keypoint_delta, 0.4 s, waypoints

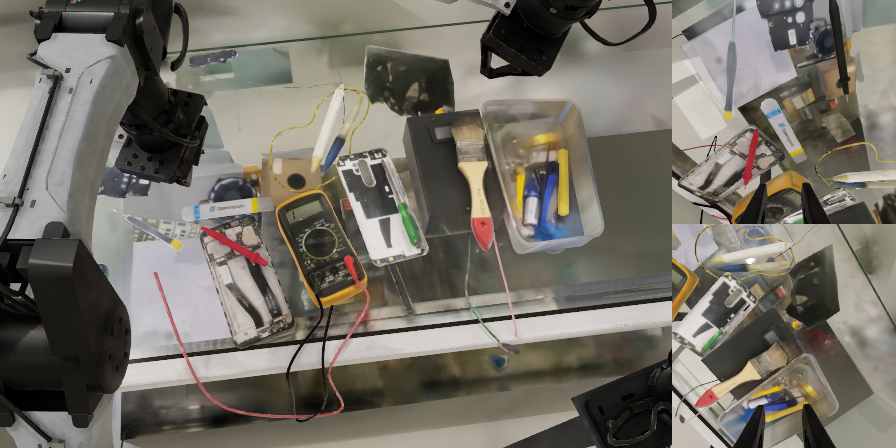R 171 527 445, -22 96 20, 48 -7 87, 28. L -175 631 370, 9 99 5, 28 -7 96, 26. Camera 740, 0 90 43, 100 0 0

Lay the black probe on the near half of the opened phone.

R500500500502500504498500496 L474519543446488538475500545
